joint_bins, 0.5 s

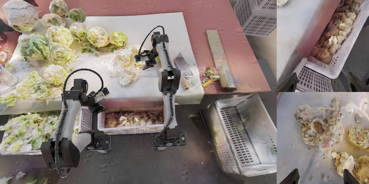R joints 5 142 145 -89 -33 -106, 473 -94 148, 1 55 -84, 92 31 22, 67. L joints 1 61 48 -63 24 58, 200 164 135, 22 -40 -89, -87 -50 1, 79. Camera -149 -40 945, 46 -2 -89, -4 -100 0

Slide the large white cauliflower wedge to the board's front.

133 142 125 138 127 115 240 128 128 128 128 128 128 218
